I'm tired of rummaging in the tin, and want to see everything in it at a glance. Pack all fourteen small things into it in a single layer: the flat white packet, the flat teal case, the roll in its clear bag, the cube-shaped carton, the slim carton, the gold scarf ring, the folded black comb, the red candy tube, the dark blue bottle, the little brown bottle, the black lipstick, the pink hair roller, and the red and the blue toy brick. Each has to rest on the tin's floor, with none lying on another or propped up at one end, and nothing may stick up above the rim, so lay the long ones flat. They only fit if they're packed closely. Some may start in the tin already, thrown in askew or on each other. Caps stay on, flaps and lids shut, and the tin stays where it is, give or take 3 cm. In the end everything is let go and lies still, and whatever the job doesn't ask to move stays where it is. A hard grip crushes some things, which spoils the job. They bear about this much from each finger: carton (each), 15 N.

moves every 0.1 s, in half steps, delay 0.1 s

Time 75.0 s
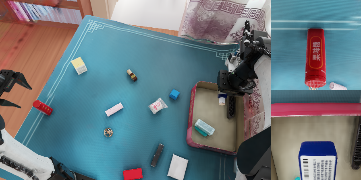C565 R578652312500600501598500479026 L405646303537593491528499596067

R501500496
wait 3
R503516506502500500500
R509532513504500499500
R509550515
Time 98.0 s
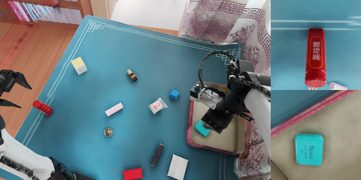C565 R566657288495600497565505575074 L405646303537593491528499596067

R488476480501508508500
R489474484503508506500
R491474483503508506500
R491474483503508506500
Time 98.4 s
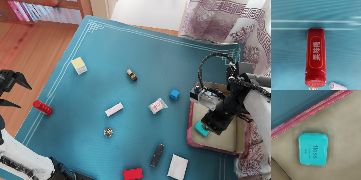C565 R566657287495600496566506575074 L405646303537593491528499596067

R491474483503506506500
R491476485503506506500
R493486487499504504500
R495498487495502505500
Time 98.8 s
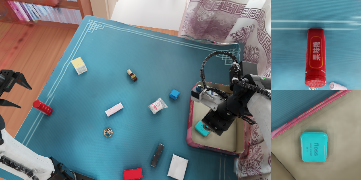C565 R565654287494600500568504573074 L405646303537593491528499596067

R496504489493500503500
R498504490
R499506494
R500504498
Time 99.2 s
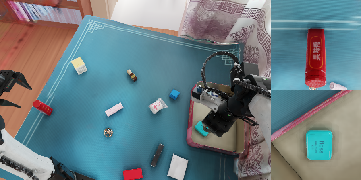C565 R565653285492600498568507573074 L405646303537593491528499596067

R500504500
R500504502
R500504502
R500504502
R500504502
R500504502
R500504502
R500504502
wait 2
